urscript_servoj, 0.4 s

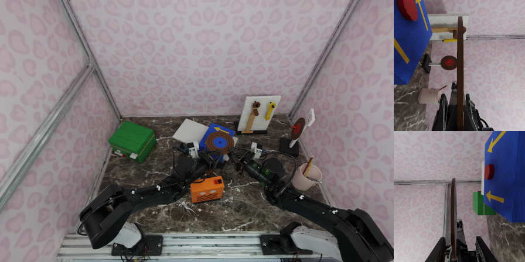R joints 28 67 24 43 -16 90, 307 -84 238, 71 71 -1, -1 0 -100, 37. L joints -48 84 38 46 2 -89, 299 -34 246, 65 -76 0, -1 -1 100, 3. Camera -111 64 887, 64 -1 -77, -1 -100 0
servoj([0.4890, 1.1712, 0.4213, 0.7540, -0.2841, 1.5701]) # right
rq_move(153) # right
servoj([-0.8389, 1.4737, 0.6707, 0.8040, 0.0275, -1.5451]) # left
rq_move(246) # left

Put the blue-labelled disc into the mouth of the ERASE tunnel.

servoj([0.5005, 1.1964, 0.4406, 0.7833, -0.2709, 1.5722]) # right
rq_move(156) # right
rq_move(255) # left
